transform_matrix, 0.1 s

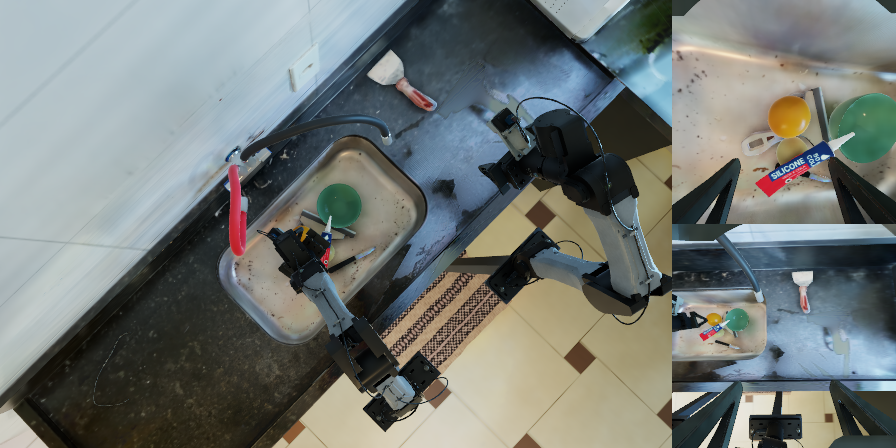R 276 -275 482, 51 0 -86, -1 -100 -1, 92. L 445 155 127, 29 -12 -95, 10 -98 15, 92. Camera 350 117 1409, 6 -6 -100, -71 -71 0
right matrix: 0.860 -0.011 0.511 0.276 -0.014 -1.000 0.001 -0.275 0.511 -0.008 -0.860 0.482; gripper: 0.092
left matrix: 0.953 0.102 0.287 0.445 0.140 -0.983 -0.115 0.155 0.270 0.150 -0.951 0.127; gripper: 0.092

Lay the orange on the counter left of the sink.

right matrix: 0.859 -0.011 0.511 0.276 -0.014 -1.000 0.001 -0.275 0.511 -0.008 -0.859 0.483
left matrix: 0.953 0.101 0.285 0.445 0.139 -0.983 -0.117 0.153 0.269 0.151 -0.951 0.125
